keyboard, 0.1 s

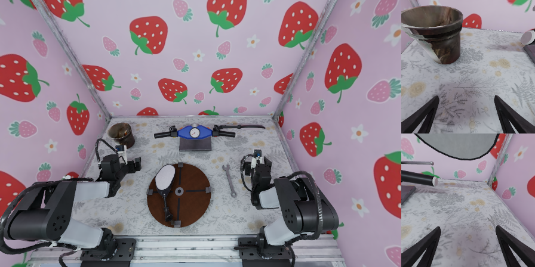R 270 714 419, 17 29 94, 98 -15 -13, 94. L -370 741 430, -3 54 84, 100 -6 8, 94. Camera 802, 0 77 63, 100 0 0

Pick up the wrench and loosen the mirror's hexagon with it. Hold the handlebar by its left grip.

R> a3 s4 k1 q1 x40 L> d2 r1 w1 i1 e1 j1 x34
